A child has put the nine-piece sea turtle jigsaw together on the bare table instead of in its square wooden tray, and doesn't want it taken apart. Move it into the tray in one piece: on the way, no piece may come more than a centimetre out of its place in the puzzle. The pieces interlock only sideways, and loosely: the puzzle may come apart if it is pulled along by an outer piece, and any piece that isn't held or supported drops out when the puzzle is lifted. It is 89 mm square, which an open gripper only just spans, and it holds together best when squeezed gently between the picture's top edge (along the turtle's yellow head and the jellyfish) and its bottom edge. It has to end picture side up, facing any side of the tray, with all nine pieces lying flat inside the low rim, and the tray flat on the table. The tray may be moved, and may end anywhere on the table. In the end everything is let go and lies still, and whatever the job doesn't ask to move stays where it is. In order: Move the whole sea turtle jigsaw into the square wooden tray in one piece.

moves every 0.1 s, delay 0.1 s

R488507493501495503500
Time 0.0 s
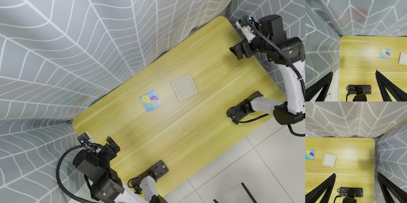C588 R587739320472588537581501559092 L444737215475589539581498558092

R476513487501491505500
R466516479501487507500
R474506482502490507500
R474505480502490509500
R470507479502489510500
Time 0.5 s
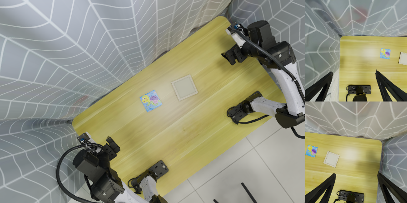C588 R579745317465587534574503567092 L444737215475589539581498558092

R463512474501486511500
R461514473500485511500
R462514472500485511500
R462514472500485511500
R475506478500490509500
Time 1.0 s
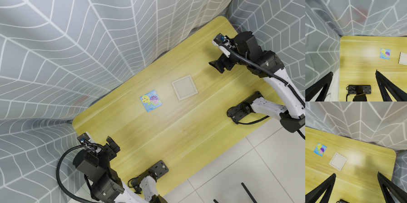C588 R563754309449581529558508581092 L444737215475589539581498558092

R475507478499490508500
R471507478500488510500
R465512474500486510500
R464514471499485510500
R464514471499485510500
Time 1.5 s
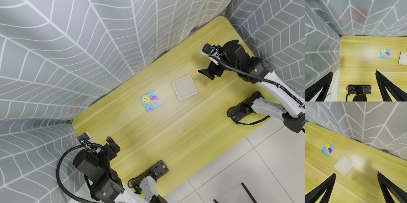C588 R552759303439576523546510588092 L444737215475589539581498558092

R465514471499484510500
R477510478498489506500
R476513478498488506500
R470514477499487507500
R465519472498484507500
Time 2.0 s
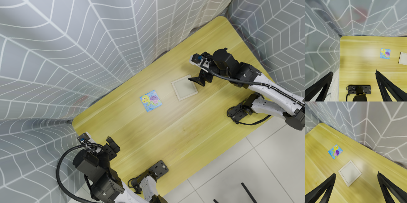C588 R540764296428568515531511595092 L444737215475589539581498558092

R465522470498484506500
R466522471499483507500
R466521470499483507500
R479515477498487504500
R479515476499487504500
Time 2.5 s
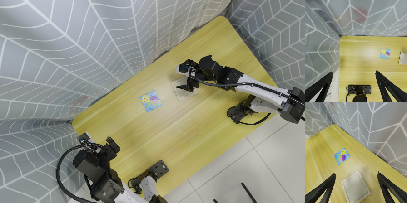C588 R526773288420560502512513598092 L444737215475589539581498558092

R473513476500485507500
R467518471500483507500
R468524469500482506500
R469523469500482507500
R469522469501481507500
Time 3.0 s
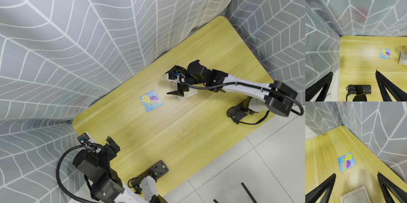C588 R513779281415552491495511599092 L444737215475589539581498558092

R481515475500486504500
R479512476500485505500
R471506476501484509500
R464510473502482509500
R473504477501486507500
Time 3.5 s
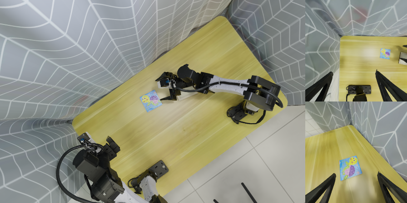C588 R503789274415548477479510597092 L444737215475589539581498558092

R472501478502486509500
R469499479502486511500
R468504478502485510500
R476505479501487507500
R482503483501489507500
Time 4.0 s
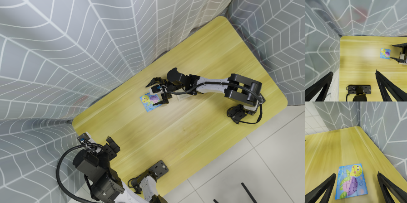C588 R493796268416542466466507594092 L444737215475589539581498558092

R485501486501491507500
R488503488501492506500
R489504488501493505500
R490502489501493505500
R490498490501494505500
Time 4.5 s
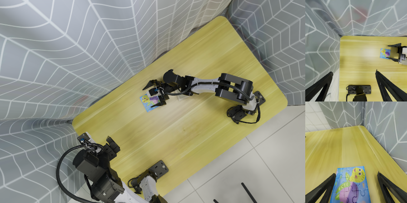C588 R490801266417540462460505592092 L444737215475589539581498558092

R492498491501494505500
R493498491501495505500
R494500492500495504500
R494500492500495503500
R495498492500496503500
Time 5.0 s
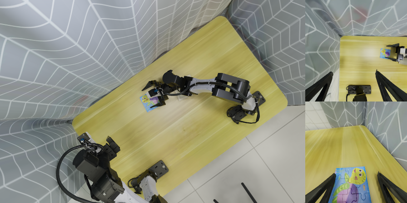C588 R490804265417539460458504591092 L444737215475589539581498558092

R494495493500496504500
R494493493500496504500
R495495492500496503500
R495495492500496503500
R495495493500496503500
R495495493500496503500
R495495492500496503500
R495495492500496503500
R495495493500496503500
R495495493500496503500
R495495492500496503500
R495495492500496503500
R495495493500496503500
R495495493500496503500
R495495492500496503500
R495495493500496503500
R495495493500496503500
R495495493500496503500
R495495493500496503500
R495495493500496503500
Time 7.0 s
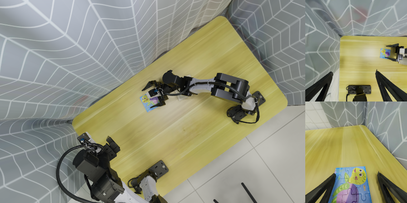C588 R489804265417538460458504591092 L444737215475589539581498558092

R495495493500497503500
R496495495500498502500
R498497498
R498498500
R499499500
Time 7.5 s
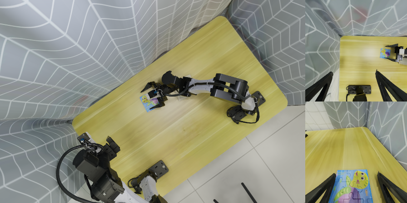C588 R488802263417537458455503589092 L444737215475589539581498558092

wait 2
R501503498
R503505497
R505508496500499500500
R508511495
R509512495
R511515495
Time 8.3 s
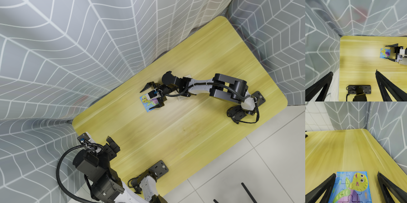C588 R488802263416534457455501589092 L444737215475589539581498558092

R512516494
R512516494500500497500
R511514495
R509511496
R507510498
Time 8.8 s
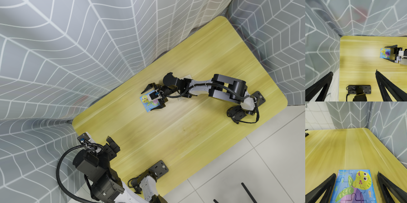C588 R489804262417534457454500589092 L444737215475589539581498558092

R507510499
R507510499
R507510498
R507510499
R507509498
R507510498
R507509498
R507510499
R507510499
R507510499
R507509499
R507509499
R506508499
R505507499
R505507499
R505506499
R505507500
R505507500
R505506499
R505506500
R504506500
R504506500
R504506500
R505506500
R505506500
R505506500
R505506500
R505506500
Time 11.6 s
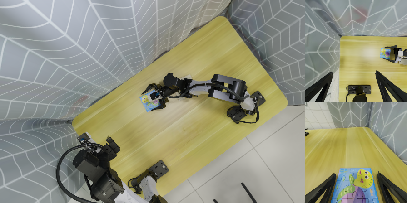C588 R490805261417535457454501589092 L444737215475589539581498558092

R503505500
R501502501
hold
hold
R501504501
R501506500500500499500
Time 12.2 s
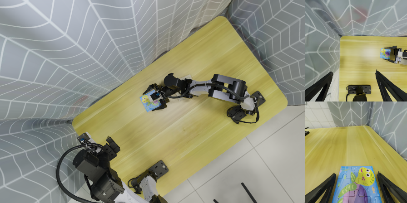C588 R491806261417536457454502589092 L444737215475589539581498558092

R501508500
R501508500499500498500
R501505500
R501503501
R501503501
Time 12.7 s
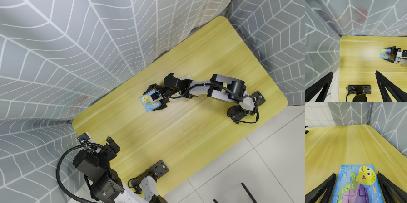C588 R491807261418536456454502589092 L444737215475589539581498558092

R501503501
R500503500
R501503500
R501503501
R501503501
R500503500
R500503500
R501503501
R501503501
R501503500
R500503500
R501503500
R501503501
R501503500
R501503500
R500503501
R501503500
R500503500
R501503501
R501503501
R500503500
R500503500
R501503500
R501504500
R501504500
R501504500
R501504500
R501504500
R501504500
R501503500
R501503500
R501503500
R501503500
R501503500
R501503500
R501503500
R501503500
R501503500500500499500
R501504500
R501504500
R501503500
R501503500
R501503500
R501503500
R501503500
R501503500
R501503500
R501504500502501499500
R501504500
R501504500
R501504500
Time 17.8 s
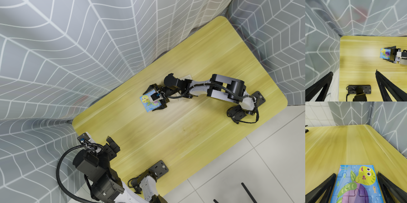C588 R491808261418536456454501589092 L444737215475589539581498558092

R501504500
R501503500
R501503500
R501504500
R501503500
R501504500
R501504500502501500492
R501503500502501500492
R501504500502501499495
R501504500
R501503500
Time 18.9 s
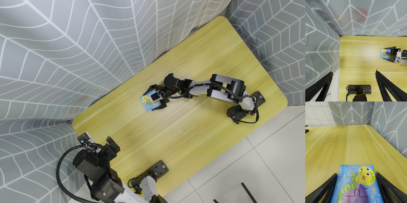C588 R491808261418536456453501588085 L444737215475589539581498558092

R501503500
R501503500502501499492
R501504500502501499492
R501503500501501499493
R501503500
R501504500
R501504501502501499480
R501504501
